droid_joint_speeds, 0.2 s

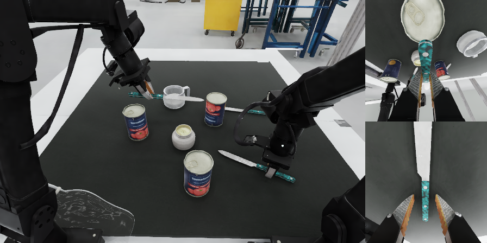R joints 11 94 42 -39 0 -54, 225 -245 18, -2 0 -100, 89 -45 -1, 41. L joints -16 109 97 -68 22 -101, 368 118 179, 4 -39 -92, 99 -9 9, 12. Camera -123 -1 491, 76 3 -65, 4 -100 0

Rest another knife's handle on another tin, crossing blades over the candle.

[-0.01, 0.00, -0.01, 0.01, 0.00, -0.01, 0.54, 0.00, 0.00, 0.00, 0.00, 0.00, 0.00, 1.00]
